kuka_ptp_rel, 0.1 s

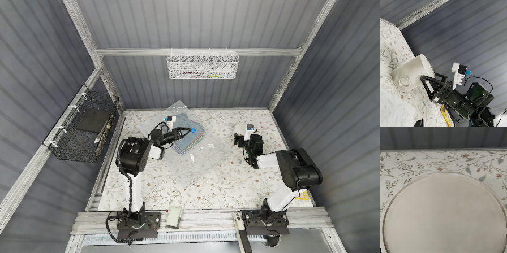R joints 6 98 32 46 7 2, 436 -279 98, 93 -3 -36, -3 -100 0, 94. L joints -14 118 51 79 55 -69, 417 61 183, 35 -93 11, -49 -9 87, 36. Camera -120 62 885, 63 -1 -78, -2 -100 0

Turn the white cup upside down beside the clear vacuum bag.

R: PTP_REL {A1 -0.06, A2 0.04, A3 0.03, A4 0.10, A5 -0.05, A6 -0.03}
R: GRIP(94.8)
